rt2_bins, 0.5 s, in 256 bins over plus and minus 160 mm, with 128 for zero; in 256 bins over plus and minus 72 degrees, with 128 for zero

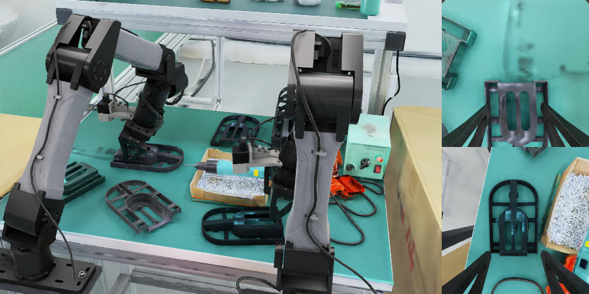R 230 -151 63, -10 35 -93, 97 26 -1, 83. L 414 203 29, 3 38 -92, 100 0 3, 84. Camera -602 -235 664, 84 19 -50, 22 -98 0

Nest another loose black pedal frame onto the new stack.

0 128 128 128 128 128 128 23 129 128 159 125 128 104 22
